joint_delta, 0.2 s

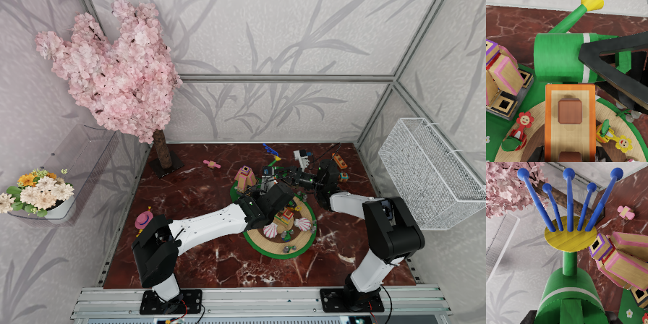R joints 13 100 49 42 -55 56, 395 -72 192, 37 92 -9, 39 -24 -89, 45. L joints -60 96 75 -21 -35 -41, 312 -40 194, 80 -23 -56, -14 -97 20, 31. Camera -128 68 882, 64 -1 -77, -1 -100 0

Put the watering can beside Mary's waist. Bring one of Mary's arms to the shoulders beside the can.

R502496502514488507455 L502511495493511500469
